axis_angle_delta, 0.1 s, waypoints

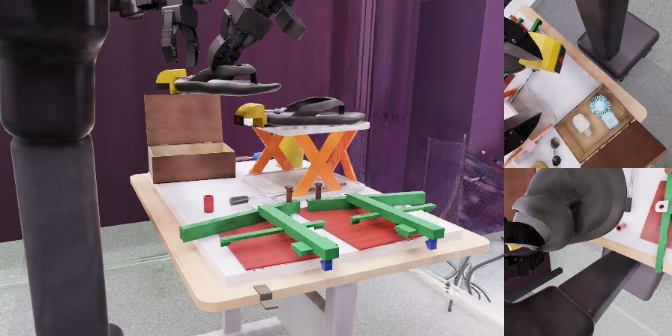R 293 -47 318, -46 43 -77, -87 -37 32, 5. L 277 176 312, -3 -12 -99, 75 66 -10, 74. Camera 0 -954 336, 37 90 -24, 92 -38 0

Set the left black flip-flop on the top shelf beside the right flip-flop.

right position: -0.1 0.0 0.0; rotation: -0.56 -0.25 0.79 0.2; gripper: 0.0
left position: -1.9 -2.4 1.9; rotation: 0.35 -0.19 -0.92 8.8; gripper: 7.4
